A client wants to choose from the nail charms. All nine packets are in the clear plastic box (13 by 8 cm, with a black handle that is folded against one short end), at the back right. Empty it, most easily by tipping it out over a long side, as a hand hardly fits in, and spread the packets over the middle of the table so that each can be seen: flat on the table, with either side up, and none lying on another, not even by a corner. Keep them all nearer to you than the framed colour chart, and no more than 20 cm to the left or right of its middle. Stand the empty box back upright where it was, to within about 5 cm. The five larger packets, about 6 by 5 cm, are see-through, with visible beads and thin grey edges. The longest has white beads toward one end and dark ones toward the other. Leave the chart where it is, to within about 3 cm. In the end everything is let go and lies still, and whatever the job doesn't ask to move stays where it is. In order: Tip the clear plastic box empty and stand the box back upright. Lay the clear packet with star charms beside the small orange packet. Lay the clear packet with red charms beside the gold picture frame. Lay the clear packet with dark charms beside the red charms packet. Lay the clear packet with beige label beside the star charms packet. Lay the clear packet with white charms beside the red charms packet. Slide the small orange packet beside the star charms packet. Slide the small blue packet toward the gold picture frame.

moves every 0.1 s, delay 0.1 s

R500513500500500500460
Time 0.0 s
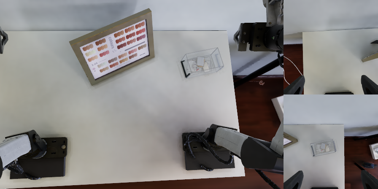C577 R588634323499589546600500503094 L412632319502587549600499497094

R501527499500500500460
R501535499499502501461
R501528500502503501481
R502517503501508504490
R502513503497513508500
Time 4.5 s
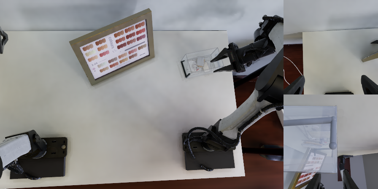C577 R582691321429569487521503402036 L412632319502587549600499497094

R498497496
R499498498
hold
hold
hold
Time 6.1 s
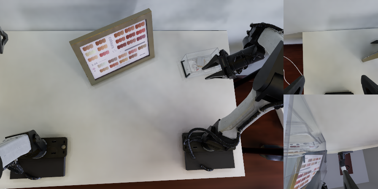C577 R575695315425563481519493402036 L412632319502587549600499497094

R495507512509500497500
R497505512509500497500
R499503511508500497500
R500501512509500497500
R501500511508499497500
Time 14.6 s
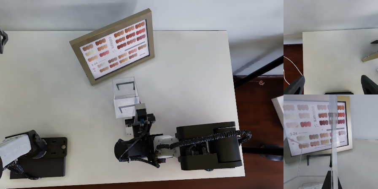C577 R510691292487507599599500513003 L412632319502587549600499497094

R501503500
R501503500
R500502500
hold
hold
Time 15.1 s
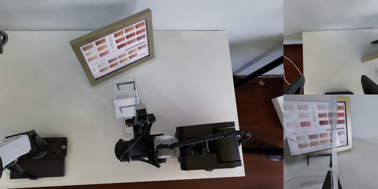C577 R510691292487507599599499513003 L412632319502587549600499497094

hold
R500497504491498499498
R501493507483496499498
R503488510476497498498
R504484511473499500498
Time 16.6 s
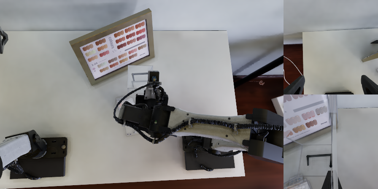C577 R523687300504569572600498495003 L412632319502587549600499497094

R530486504476519507498 L507508494498500499500
R530486503476518508498 L513516489497500499500
R528487502477518510498 L518522484495500498500
R527488500477517510498 L519519482497499498500
R526489499477516511498 L518516484499498498500
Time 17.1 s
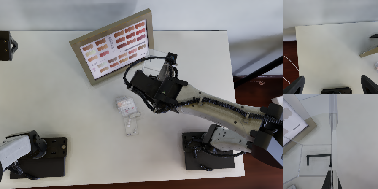C577 R534686307516586549595499469003 L417639316506591542600496495094

R524489499477515512498 L518517485499497498500
R523490498477514513498 L517518486499497498500
R522492497477514514498 L517519486498496498500
R520495495477513515498 L516519486498496498500
R519497495477513515498 L517519486498496498500
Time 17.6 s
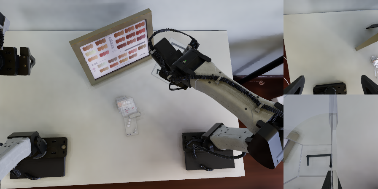C577 R546685312514596525585501447003 L426648308509593535600492494094

R517497494478513517498 L517520487499496498500
R515496494479513518498 L517520487499496498500
R513495494480513520498 L517520487498496498500
R511494493480513521498 L516519487498496498500
R509492493481513523498 L517520487498496498500
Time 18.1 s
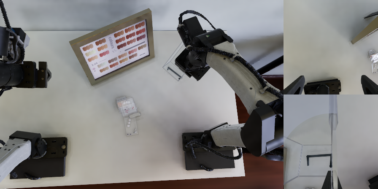C577 R556688315504600504573500431003 L433657302511595529599490494094

R508489493481513524498 L517520486498495497500
R506487492482513525498 L517520487498495497500
R505487492483514526498 L517520487498495497500
R503487491484514528498 L518521487498495497500
R501486492485515529498 L518521487498495497500
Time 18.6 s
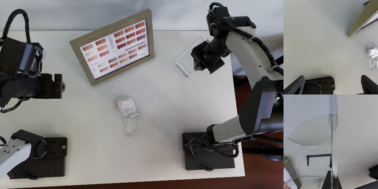C577 R566689318482597487556499417003 L442667294514597521599486495094

R499485493486515530498 L518521488498495497500
R498484494488515530498 L518521488498495497500
R496483494489516531498 L518521488498495497500
R495483495490517532498 L519521487498495497500
R493484496491517533498 L519521487497495496500
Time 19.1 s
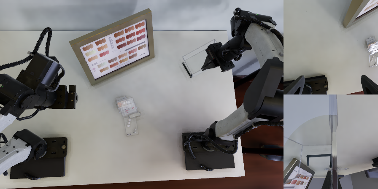C577 R573692319457588481539499408003 L450677288516598515599484496094

R491484497492517532498 L519520488497495496500
R487482497494514527498 L514514493498495496500
R485483498494511525498 L513512494498496497500
R483486497494508525498 L512512494498497497500
R484489496493508525498 L512513492497498497500
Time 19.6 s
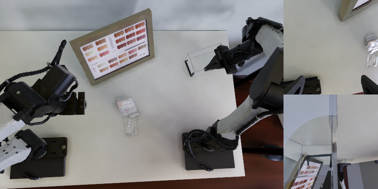C577 R576695319438577484527501404003 L455683284518598512598482499094

R486488496493508523498 L510512492497498498500
R487485497495507519498 L509509494498498498500
R488487497496506513498 L506506496498498498500
R489490498496505509498 L503504497
R489492497496505506498 L502503498
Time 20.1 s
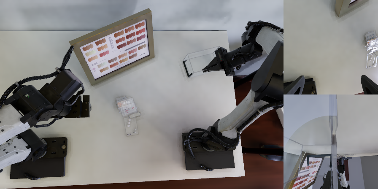C577 R575697319429569483524502403003 L458686282520597511598480499094

R489495497497505504498 L501503498
R491497497497506503498 L500503497
R492497499498505502498 L500503497
R494496500499504501498 L500502497
R495496500499503501498
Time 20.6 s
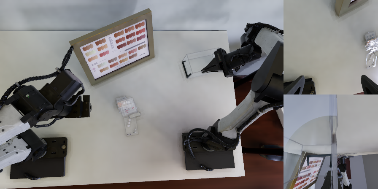C577 R574697318428567484521500402003 L459687282520597510598480501094

R495496500499503501498
R495496500499503502498
R495496500499503501498
R495496500499503501498
R495496500499503501498
R495496500499503502534 L512503496500500501468
R495496501499503502534 L523506492500499502468
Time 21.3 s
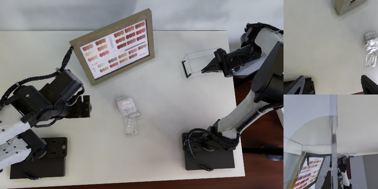C577 R574698318428568484522500402008 L459687281520597509598479501086

R503484501499503502522 L532508489499498503484
R512471501498503502500 L534507493500494504500
R519461499498503501500 L536503498502492503500
R524453497498502501500 L540499501503491502500
R517454485502496500500 L542497501504491501500
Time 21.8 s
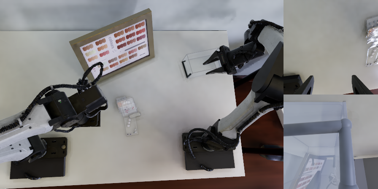C577 R578696321431571487521502402036 L470693273513599502599487500063

R509456477506489499500 L541498500503491502500
R498460470510483498500 L540499498503492503500
R493466467512481498500 L539500498502492503500
R487476464511480498500 L539501497502493503500
R483484463511480499500 L538502497502493504500
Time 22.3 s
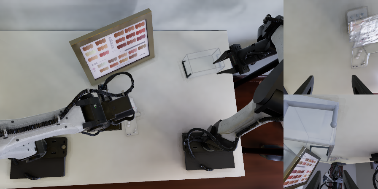C577 R583686317439579489535514407036 L485696270508600500600492506063

R481489466512479498500 L538502495502493504500
R480493471514479497500 L537503495502494504500
R481495477516479496500 L534505495501494505500
R483496480518479496500 L531508495501494506500
R483498482518479495500 L519518497501495506500
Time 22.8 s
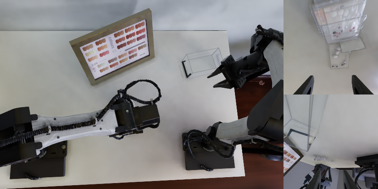C577 R576685304448584487558524422036 L502699266505600499599495511063

R482499483518479495500 L507527499501497506500
R480501487518479495500 L499520502501498504500
R479503490518480496500 L499512503502498502500
R479505494518480496500 L497506503502499502500
R478506497519481495500 L496504503502499503500
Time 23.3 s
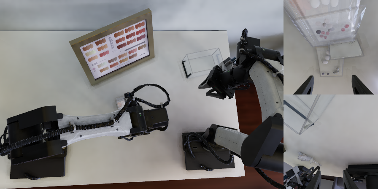C577 R569687297458590492578532446036 L506705265502600498599498514063

R478506499519481495500 L495512502502500503500
R478505500519481495500 L494521502502500504500
R486502503514488497500 L494520502502500504500
R488502505513490498500 L496514502502500503500
R488502505512491498500 L498505503
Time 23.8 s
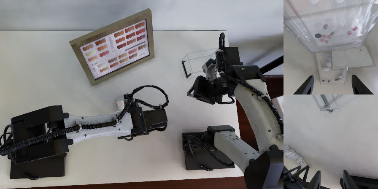C577 R560691293465594500590534474036 L505710265501600498599500515063

R486502502512490498500 L499503503
R489499503510493499500 L497503503
R492498505509496500500 L496503503
R493499504508496500500 L496503502
R491500503508495500500 L496502502
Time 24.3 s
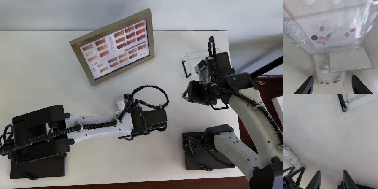C577 R557693293468595506594532488036 L506710266502600499599499515063

R490499503508495500500 L496502501
R490498503508495500500 L497501501
R491498504507496500500 L497501500
R494497504506498500500 L497500500
R497496505504499501500 L498500499
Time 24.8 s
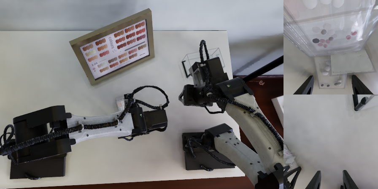C577 R554694291470595509595530498036 L506711266501600500599499515063

R498495505503500502500 L498500499
R498495504503500502500 L498500499
R498495504503500502500 L498500499
R498495504503500502500 L498500499
R498497503 L498500499
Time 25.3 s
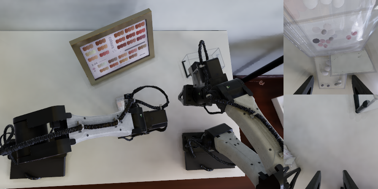C577 R553694292470595511595530499036 L506711266501600500599499515063

R498498502 L498500500
R499498501 L498500499
L498500499
hold
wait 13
L498500500499500501478
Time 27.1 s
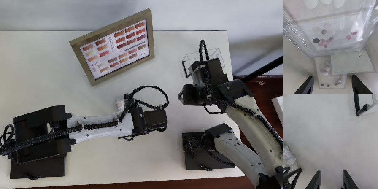C577 R553694293469594513595531500036 L506711266501600500599499515063

L498500500499500501478
L500500500499500500488
L502500501500500499495
L502490493500500499495
L503480486500500499495
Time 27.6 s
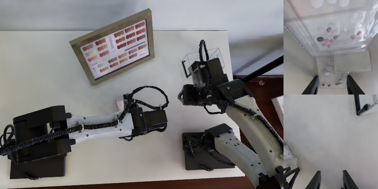C577 R553694293469594513595531500036 L505711266499600500599501515046

L497473482500499499505
L496466482500497497500
L491468493500494493500
L484474502500492492500
L475484507500491493500
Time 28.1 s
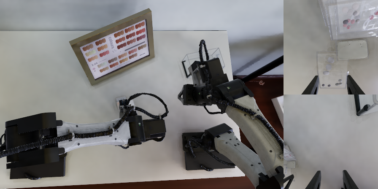C577 R553693293469594513595531500036 L499705260494600500599506515046

L474490509500491494500
L479492516500491493500
L484492521501491491500
L488493525501492490500
L492494524501494490500
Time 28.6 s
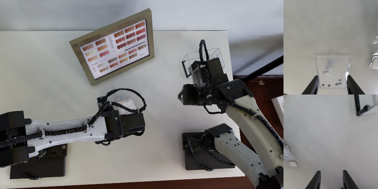C577 R553693293469594513595531500036 L482704263491600498596510526046

L501494521502497489500
L507498517502500489500
L511501515502501489500
L513503515503501488500
L515502514503501487500
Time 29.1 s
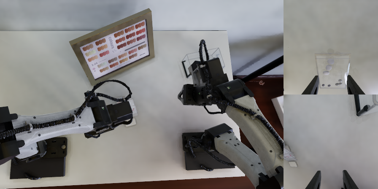C577 R553693293469594513595531500036 L474706267489599497594512532046

L518500513503501487500
L521496512504501487500
L523494511504501487500
L523497510504501487500
L522500510503501488500
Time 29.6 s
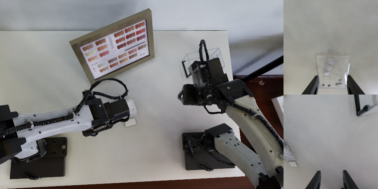C577 R553693293469594513595531500036 L472708268489599496594511532046

L521502510503501488500
L522502510503501488500
L521501509503501489500
L521500509503501489500
L521499508503501489500
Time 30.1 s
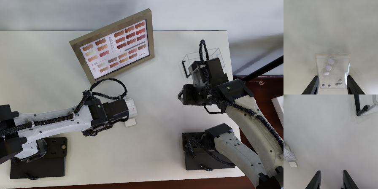C577 R553693293469594513595531500036 L473709269491600497594510532046

L520499508503501490500
L520498508503501490500
L520497508503501490500
L518497508502501491500
L515497506502500493500
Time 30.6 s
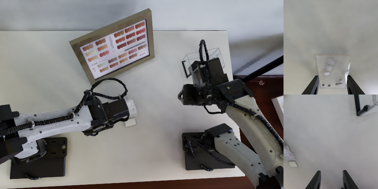C577 R553693293469594513595531500036 L474710270494600498595506531046

L512497504501500494500
L509497502501500496500
L506497501
L503497501
L502497501
